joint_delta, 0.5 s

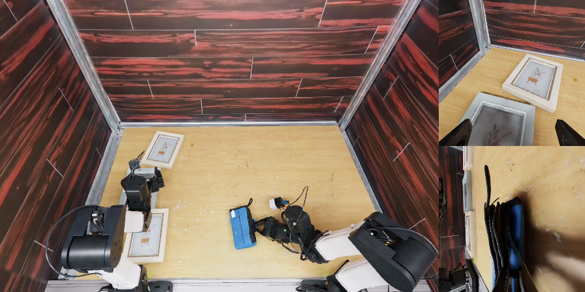R joints 36 85 9 42 -22 61, 208 -75 40, 39 75 -53, -2 -57 -82, 9. L joints 1 91 22 51 -12 -7, 393 345 113, 93 22 -31, 24 -97 5, 90. Camera -118 58 899, 63 -1 -77, -1 -100 0

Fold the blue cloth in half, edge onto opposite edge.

R497495497525489497491
